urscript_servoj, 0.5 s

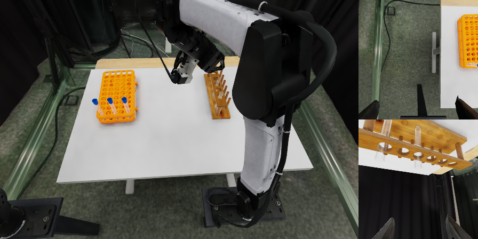R joints 27 113 106 -85 48 -86, 385 -254 199, 32 -66 -68, 91 42 2, 60. L joints 12 77 98 -85 7 10, 271 353 295, 44 -2 -90, 1 -100 3, 92. Camera -68 -100 551, 56 -6 -83, -7 -100 3
servoj([0.4714, 1.9763, 1.8565, -1.4828, 0.8310, -1.5035]) # right
rq_move(90) # right
servoj([0.2155, 1.3519, 1.7022, -1.4893, 0.1181, 0.1802]) # left
rq_move(0) # left

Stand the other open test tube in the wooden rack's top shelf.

halt
